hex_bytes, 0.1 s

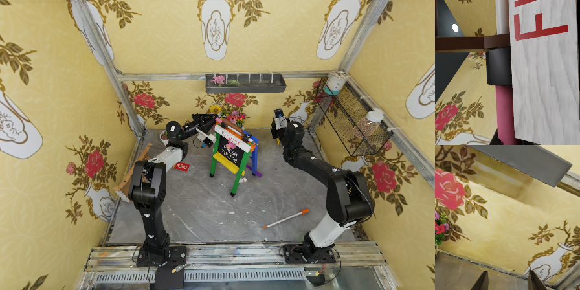R 286 591 668, -3 7 100, 93 -37 6, 36. L -17 518 601, 90 -27 34, 18 95 26, 17. Camera 889, -1 76 65, 100 1 0

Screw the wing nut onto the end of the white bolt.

6C77F28847D478D8679F9800800800800800800D8F
